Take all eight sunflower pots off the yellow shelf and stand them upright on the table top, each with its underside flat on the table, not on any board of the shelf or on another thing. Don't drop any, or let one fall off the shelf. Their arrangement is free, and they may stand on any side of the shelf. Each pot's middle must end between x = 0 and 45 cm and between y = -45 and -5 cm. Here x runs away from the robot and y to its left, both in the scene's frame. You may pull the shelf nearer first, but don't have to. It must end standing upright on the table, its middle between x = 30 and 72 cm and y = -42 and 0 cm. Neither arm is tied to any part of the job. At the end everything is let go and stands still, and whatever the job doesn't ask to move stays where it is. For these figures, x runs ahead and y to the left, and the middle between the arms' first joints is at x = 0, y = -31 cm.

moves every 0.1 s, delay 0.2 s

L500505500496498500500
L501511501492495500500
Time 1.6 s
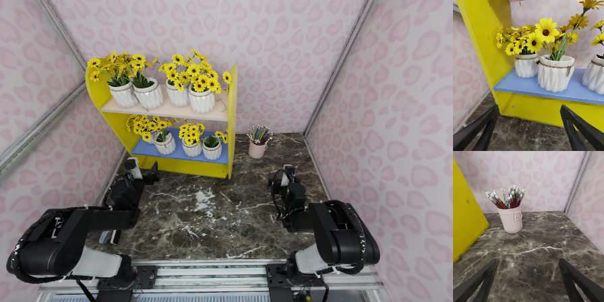C550 R565674362498526596600503502094 L411658365497506600600500503095

L513507504488496500500
L524497507487497500500
L533484511488498499500
L537483512487499498500
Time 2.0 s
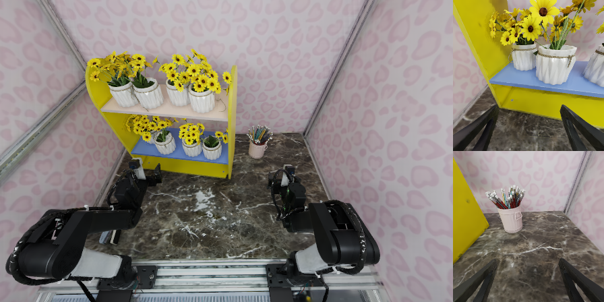C550 R565674362498526596600503502094 L412662365496513599600501504095

L528493508487498499500
L518501504488498499500
L504506500491496500500
L499502499495496500500
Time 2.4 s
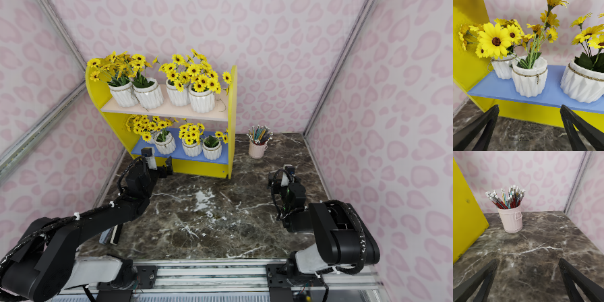C550 R565674362498526596600503502094 L428654369500522598600500500095

L497497500499497499500
L498493501
L499491501
L499491501
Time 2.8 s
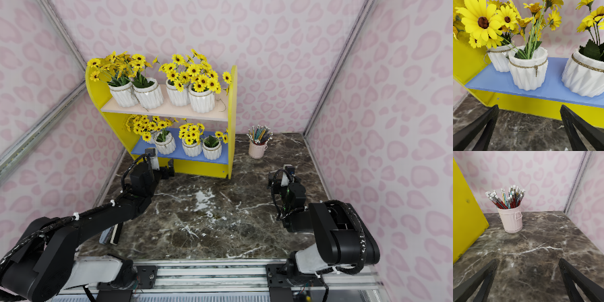C550 R565674362498526596600503502094 L428658369498529596600501502095

L499491502
L500491501
L500493501
L500496500
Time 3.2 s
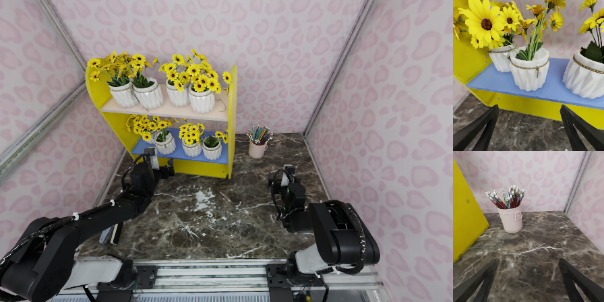C550 R565674362498526596600503502094 L428657369497529596600501503095

hold
hold
hold
L502501507
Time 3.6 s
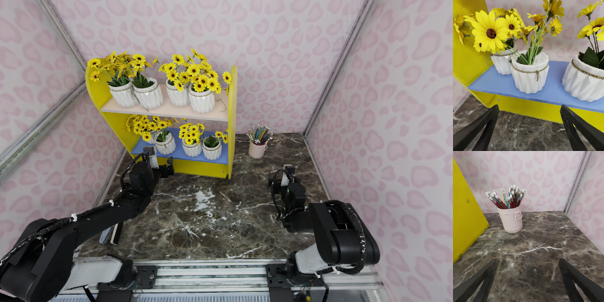C550 R565674362498526596600503502094 L428655369497527596600500503095

L502502514500502500500
L501506530499502500500
L499514543497501501500
L497515549497501501500
L496512549
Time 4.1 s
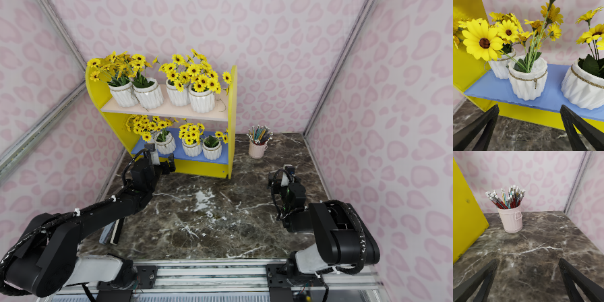C550 R565674362498526596600503502094 L429654373497526596600499503095

L496507543
L497507538
L498509528499502501500
L499512520498502502500
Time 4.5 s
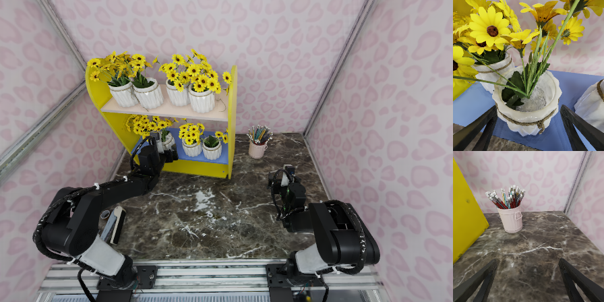C550 R565674362498526596600503502094 L428656389495528596600499505095

L499512510497503502500
L499510504498503502500
L499511501497503502500
L499511501497502502500
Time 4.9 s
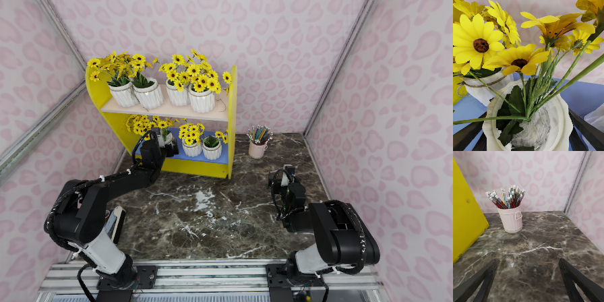C550 R565674362498526596600503502094 L428654396495526596600498505095

L499511501497502502500
L499510501498502502500
L499510501498502502500
L499510501498502502500
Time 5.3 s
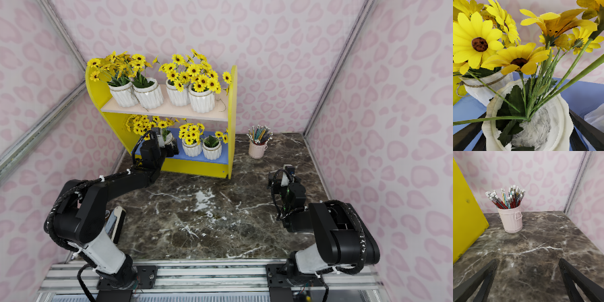C550 R565674362498526596600503502094 L428654396496526596600498505095

L499509501498502502500
L499509501
L500508500
L500506500
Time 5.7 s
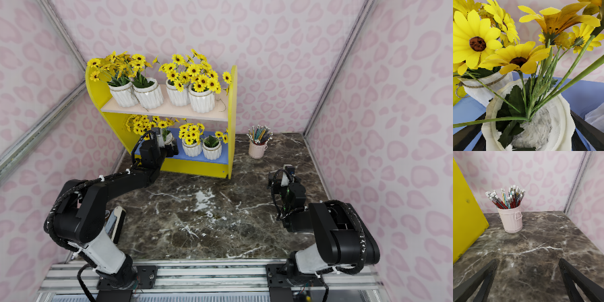C550 R565674362498526596600503502094 L427655396497527596600500504095

L500503500
hold
hold
hold
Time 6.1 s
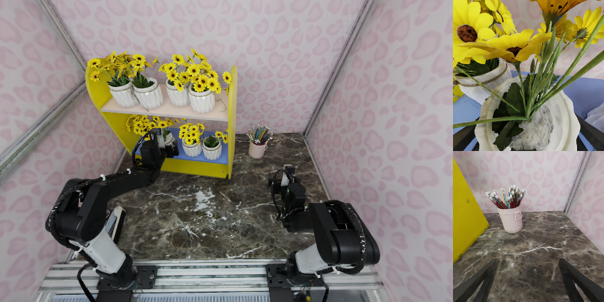C550 R565674362498526596600503502094 L428656396497528596600501503095

hold
L500501499500500499460
L499500499500500499460
L500501499500500500460
L500501499500500499460
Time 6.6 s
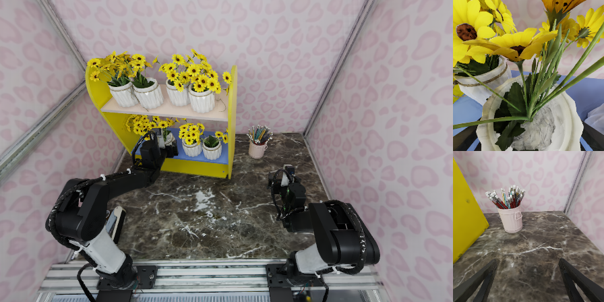C550 R565674362498526596600503502094 L427656396497528596600500503090

L500500499500500499460
hold
hold
hold
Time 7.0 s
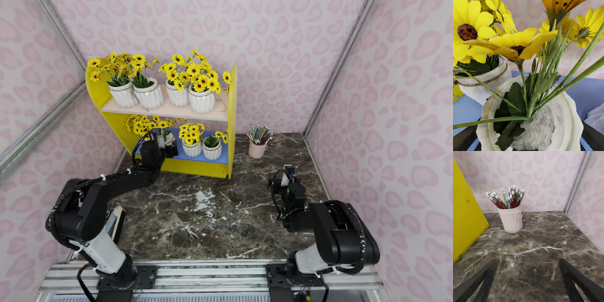C550 R565674362498526596600503502094 L427656396497528596600500503090

hold
L500474499504499499490
L500448499509499498490
L499439486509498498490
L499430475511498498490
L503431452512499498490
L505442433510499498490
L516457424508504498490
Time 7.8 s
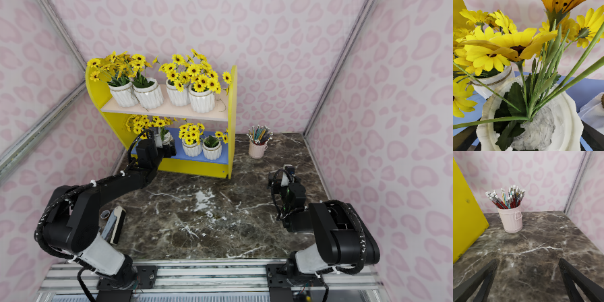C550 R565674362498526596600503502094 L427650391497528596600500503090

L525464426507509497490
L541472433508519497490
L554478438508527497490
L569487447508536498490
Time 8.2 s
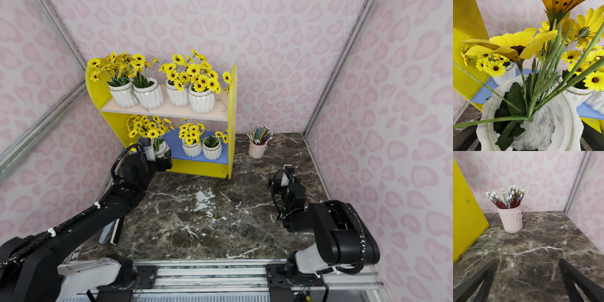C550 R565674362498526596600503502094 L431642366505525597600499495090

L579492454508542499490
L582496458509545500490
L583496459511546499490
L581492457513546497490
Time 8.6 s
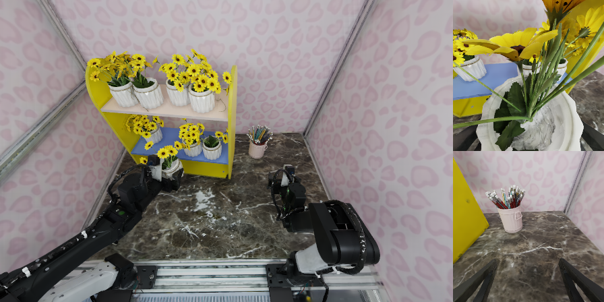C550 R565674362498526596600503502094 L450646348538527589592497462090

L580491456514546496490
L578490451515545494490
L576490448515544493490
L573491443515542492490
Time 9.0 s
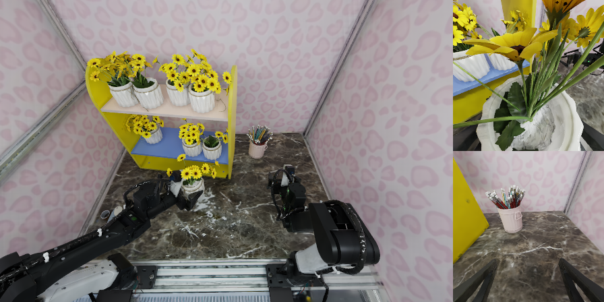C550 R565674362498526596600503502094 L473657334572530562566496425090

L570491441515541491490
L567492439514540490490
L565494440513539489490
L562495446513536488490
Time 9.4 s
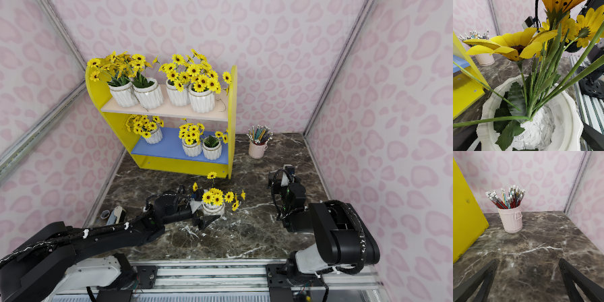C550 R565674362498526596600503502094 L493667316591531527530495405090

L561493453513532486490
L549490469514524484490
L537490481513517484490
L524496492512510485490
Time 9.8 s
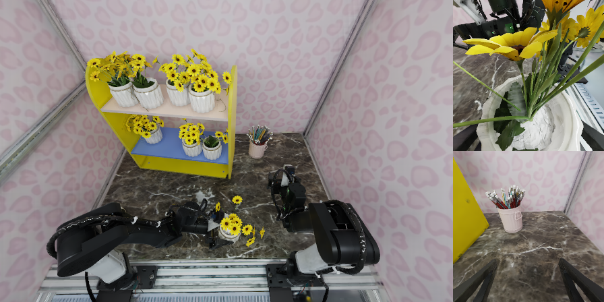C550 R565674362498526596600503502094 L508679298594533494496493400090

L518501497510507487490
L513505499508505490490
L511505498507504492490
L508499498506504492490
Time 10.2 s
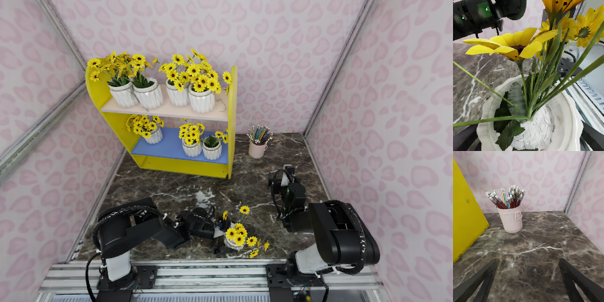C550 R565674362498526596600503502094 L512688294594531486487494401090

L504503496503503496490
L504502496502503498514
L503502496501502500505
L503501496
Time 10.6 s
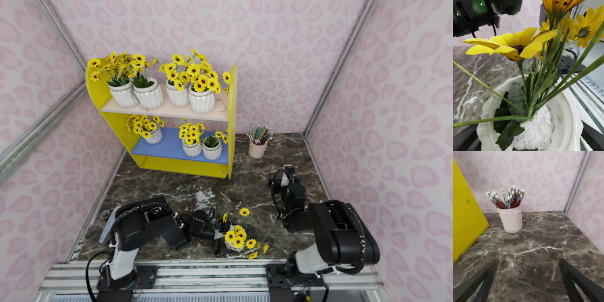C550 R565674362498526596600503502094 L513692294595528486486498401090

L503501496
L503501496
L503502496
L503501497
L502501498
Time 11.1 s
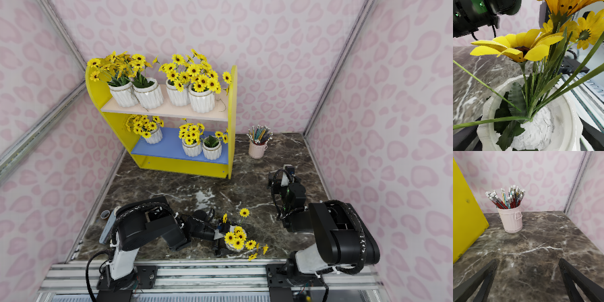C550 R565674362498526596600503502094 L513692293595528485485498401093

L502501499
hold
hold
hold
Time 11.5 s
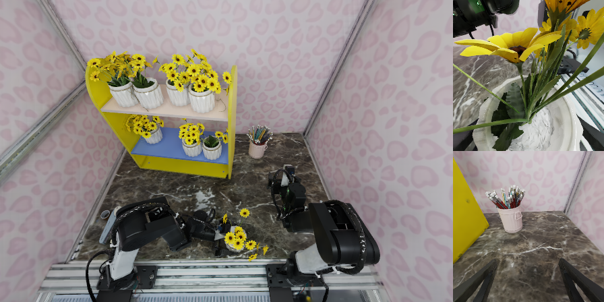C550 R565674362498526596600503502094 L513692293595528484484498401093

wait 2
L493497502499501501500
L486494503498501501500
L477488502496501503500
L470479501496501504500
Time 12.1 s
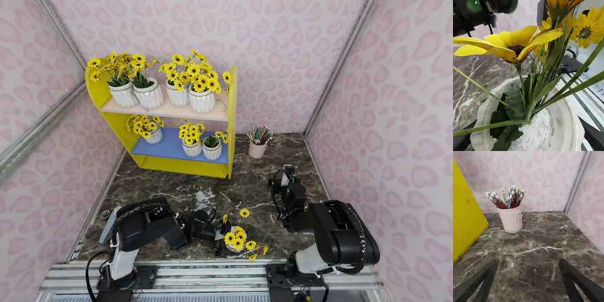C550 R565674362498526596600503502094 L513693293594529484483498401093

L463464507499498503500
L458456512502496503500
L447461523502487503500
L439470531501481504500
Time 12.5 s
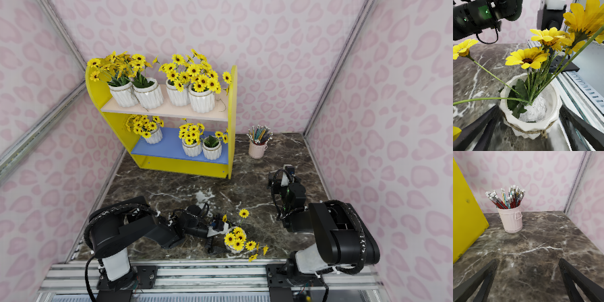C550 R565674362498526596600503502094 L507688294594531483484495401093

L431487539497473505500
L430494546496468504500
L429496551496464503500
L429494554496461502500
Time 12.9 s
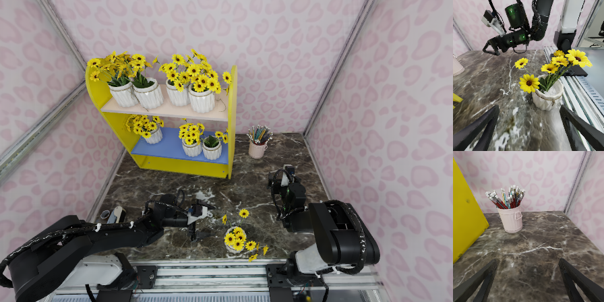C550 R565674362498526596600503502094 L487671308595529507507501400093

L428491557497459500500
L427490558498458500500
L425491558498457499500
L424489558498457499500
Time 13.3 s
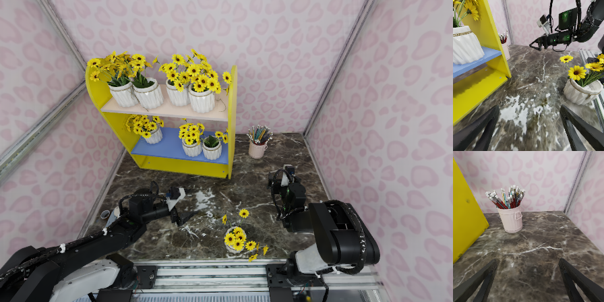C550 R565674362498526596600503502094 L466667326585530544545502411093

L422483560500456498500
L421476563502455498500
L420476562503455498500
L418476560504454499500
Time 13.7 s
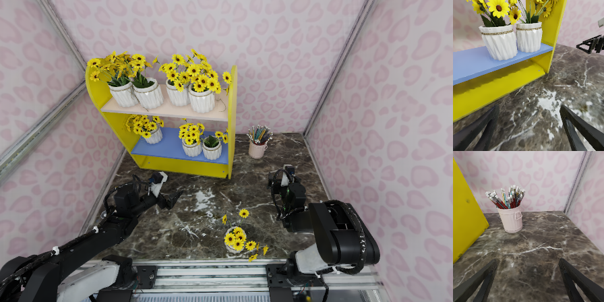C550 R565674362498526596600503502094 L447666342563532571574501433093

L419474560505456498500
L421471560506457498500
L432471559507464498500
L443473557507470498500
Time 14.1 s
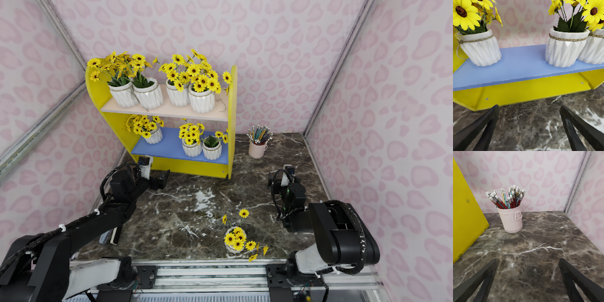C550 R565674362498526596600503502094 L424663363526534591596501472093

L460478544507479498500
L471482533506485498500
L481485516505490498500
L484485509505493498500
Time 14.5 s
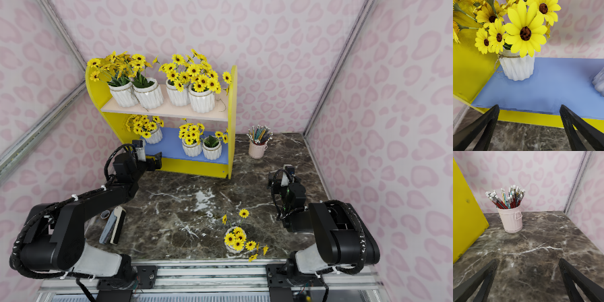C550 R565674362498526596600503502094 L412659381504532595600501496093

L486486503505494498500
L487487503505494499500
L488487503505494499500
L489487503505495499500
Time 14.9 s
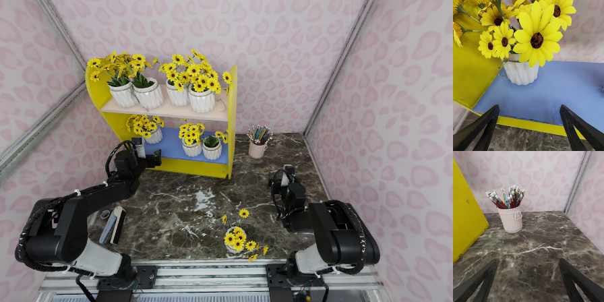C550 R565674362498526596600503502094 L410659384501532595600501498093

L490488502504496499500
L493490502503497499500
L497492501502498500500
L500495500
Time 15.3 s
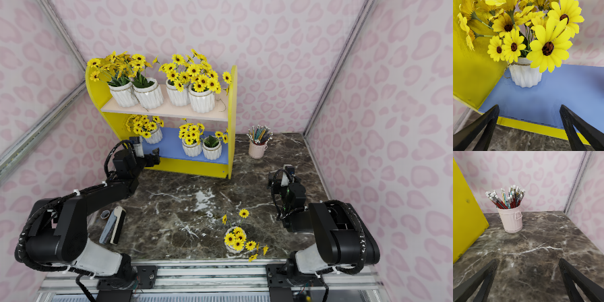C550 R565674362498526596600503502094 L408657384499530595600500501093

L501497499
L501498499
L502498499
L502498499
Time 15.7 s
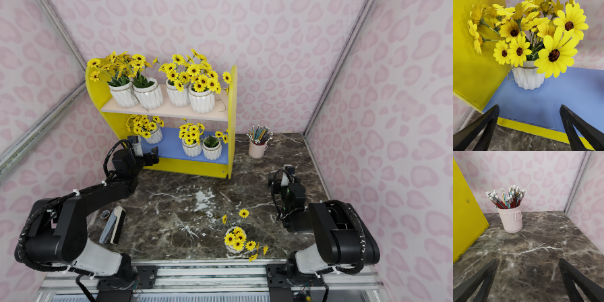C550 R565674362498526596600503502094 L407656385496528596600500504093

L502498499
L501498499
L501498499
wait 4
L500502500
L500502500
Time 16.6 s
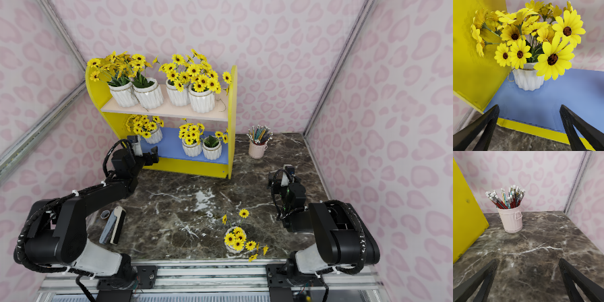C550 R565674362498526596600503502094 L407655385496528596600500504093

L500504507
L500506514499501499500
L497508532498501499500
L495515547496500499500
L495520554495500500500
L495522553495500500500
L496520546495500500500
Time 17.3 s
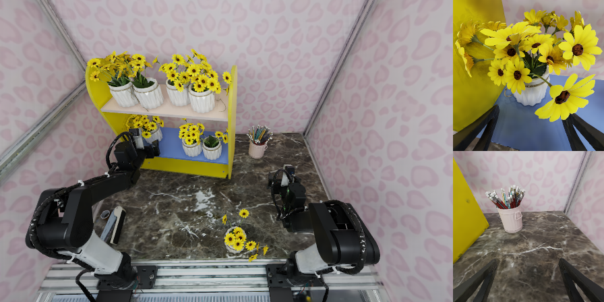C550 R565674362498526596600503502094 L407653395496526597600500504093

L496518540495500499500
L497518529495500499500
L497519521495500499500
L498518510496501500500
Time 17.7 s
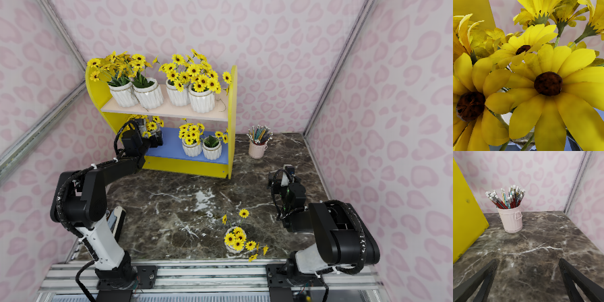C550 R565674362498526596600503502094 L406653411496525597600500504093

L498515504497501500500
L499515501497501500500
L499515501497500499500
L498515501497500499500
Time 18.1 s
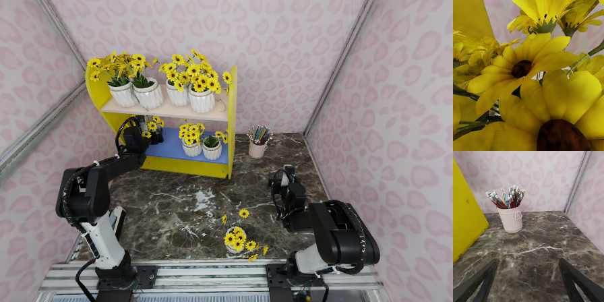C550 R565674362498526596600503502094 L406653414496525597600500504093

L498515501497500500500
L499515501497501500500
L499515501497501500500
L498515501497500499500
L499514501497500499500
L499511501
L500505500
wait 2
